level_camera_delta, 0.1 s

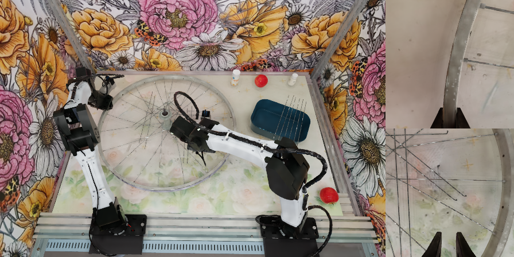R 40 812 412, 13 89 45, 98 -6 -17, 18. L -394 892 644, 16 94 30, 93 -4 -36, 13. Camera 928, 0 86 51, 100 1 0

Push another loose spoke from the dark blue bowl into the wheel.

R537486519505504501501 L496498487500494499495
